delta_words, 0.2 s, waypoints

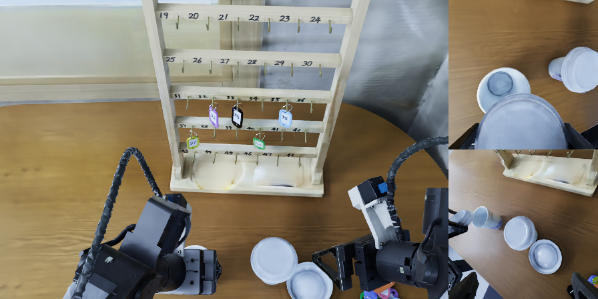R 166 762 275, -58 71 40, 81 43 41, 93. L -63 821 266, 34 89 30, 94 -32 -12, 81. Camera 947, -1 86 51, 100 2 0

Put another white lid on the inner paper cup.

R right 15 down 1 near 7 tipaway 4 ccw 1 tipright 13 open 1 L left 13 up 8 away 3 tipaway 14 cw 8 tipleft 5 close 6
